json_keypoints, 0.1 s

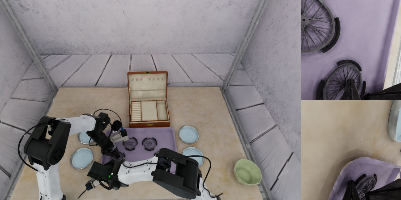R 187 124 15, 49 27 -83, 71 43 56, 0. L 253 100 23, -33 -56 -76, -76 -32 57, 0. Camera -120 -51 869, 66 -2 -75, -1 -100 1
{"right": {"points": [128.6, 92.3, 115.0, 180.1, 120.0, 9.7, 194.3, 128.6, 20.9]}, "left": {"points": [293.3, 166.5, 114.3, 245.6, 96.3, 28.9, 260.8, 102.7, 17.5]}}

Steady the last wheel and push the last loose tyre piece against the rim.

{"right": {"points": [128.2, 95.2, 111.6, 181.2, 124.2, 7.4, 195.3, 132.6, 18.8]}, "left": {"points": [295.5, 172.7, 101.9, 249.9, 111.1, 9.0, 265.6, 118.1, -1.2]}}
